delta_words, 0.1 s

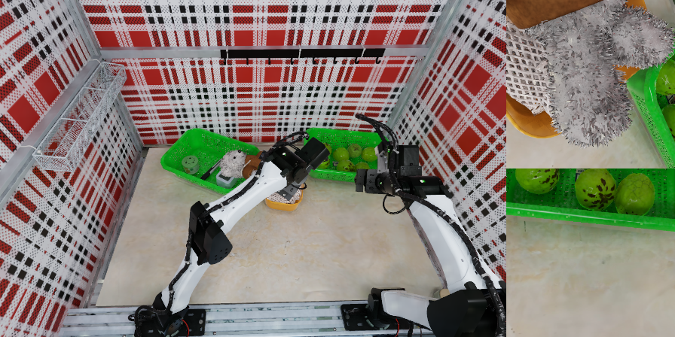R 376 635 501, 6 73 68, 100 -2 -6, 92. L 126 654 528, 8 79 60, 55 -54 64, 92. Camera 883, 0 76 65, 100 0 0

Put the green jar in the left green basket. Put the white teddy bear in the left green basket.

R right 0 open 1 L left 1 away 2 tipaway 0 open 1
